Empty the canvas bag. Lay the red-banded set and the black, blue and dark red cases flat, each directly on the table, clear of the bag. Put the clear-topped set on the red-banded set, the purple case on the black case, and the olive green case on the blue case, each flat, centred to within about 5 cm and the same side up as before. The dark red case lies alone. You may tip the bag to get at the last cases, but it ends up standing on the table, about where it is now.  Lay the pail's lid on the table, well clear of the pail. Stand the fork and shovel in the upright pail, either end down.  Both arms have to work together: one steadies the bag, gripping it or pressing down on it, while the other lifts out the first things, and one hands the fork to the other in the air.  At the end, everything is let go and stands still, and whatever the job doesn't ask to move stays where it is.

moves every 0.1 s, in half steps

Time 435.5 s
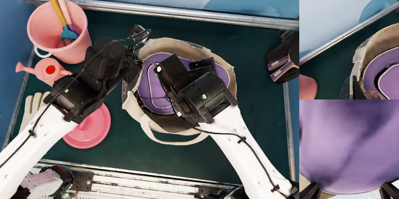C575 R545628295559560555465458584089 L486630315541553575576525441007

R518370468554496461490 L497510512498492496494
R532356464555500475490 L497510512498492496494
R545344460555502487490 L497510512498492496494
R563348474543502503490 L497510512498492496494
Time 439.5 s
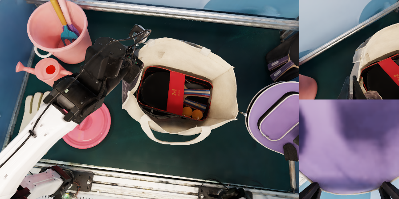C575 R620640242537587531553452570088 L486630315541553575577525441007

R508570463483502496490 L497510512498492496494
R508570465483502496490 L497510512498492496494
R508572463484502498490 L497510512498492496494
R508574463482502498490 L497510512498492496494
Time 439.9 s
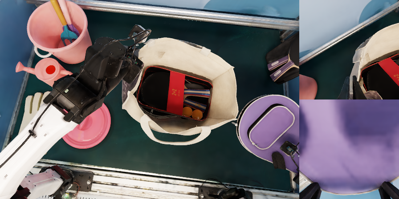C575 R619652236534592521556463574088 L486630315541553575577525441007

R506574465482502498490 L497510512498492496494
R504576465480502500490 L497510512498492496494
R504576463480504500490 L497510512498492496494
R503578461478504501490 L497510512498492496494
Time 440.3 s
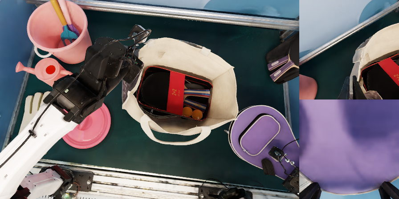C575 R617664231530595509558475577088 L486630315541553575577525441007

R501580462478504503490 L497510512498492496494
R499582460478504503490 L497510512498492496494
R497584460476504505490 L497510512498492496494
R496582466480504504490 L497510512498492496494
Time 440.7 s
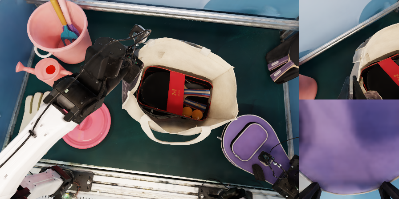C575 R614677225525597496561487579088 L486630315541553575577525441007

R497576472484502504490 L497510512498492496494
R502552484492502501490 L497510512498492496494
R501546490496500500490 L497510512498492496494
R501542496 L497510512498492496494
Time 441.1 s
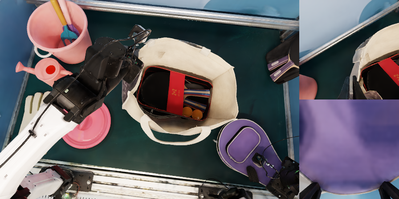C575 R614684223523597492561492579088 L486630315541553575577525441007

R497544494498500502490 L497510512498492496494
R493540493 L497510512498492496494
R495534493498500502490 L497510512498492496494
R493532491499500504490 L497510512498492496494
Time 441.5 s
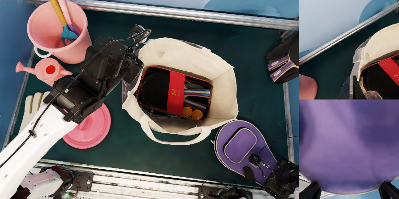C575 R613689222522597491561494579088 L486630315541553575577525441007

R493526493 L497510512498492496494
R495526493 L497510512498492496494
R495528493 L497510512498492496494
R495532493 L497510512498492496494
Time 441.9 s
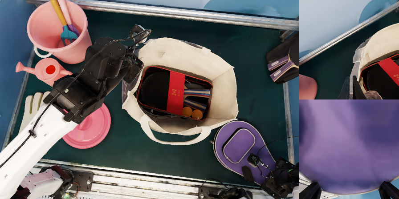C575 R613691222521597491561494579088 L486630315541553575577525441007

R495530493 L497510512498492496494
R495522493 L497510512498492496494
R497516494 L497510512498492496494
R497514492498500500514 L497510512498492496494
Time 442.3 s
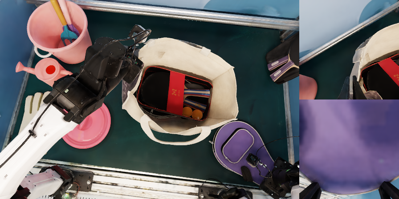C575 R613693222521597491561494579088 L486630315541553575577525441007

R495514493498500500510 L497510512498492496494
R493514493498500502509 L497510512498492496494
R493512493 L497510512498492496494
R497506494 L497510512498492496494
